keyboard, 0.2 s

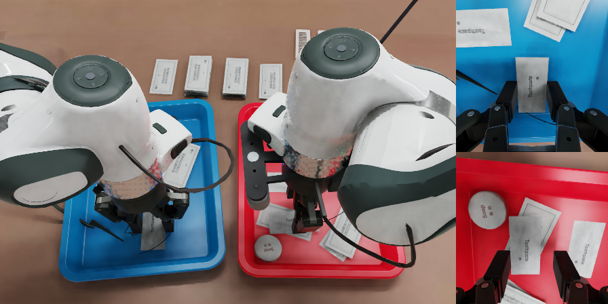R 106 662 283, 0 100 -1, -7 1 100, 48. L -132 676 263, 0 100 -1, 100 0 5, 38. Camera 702, -1 86 51, 100 1 0

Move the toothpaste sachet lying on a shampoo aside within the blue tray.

R> f5 s3 L> f4 x11
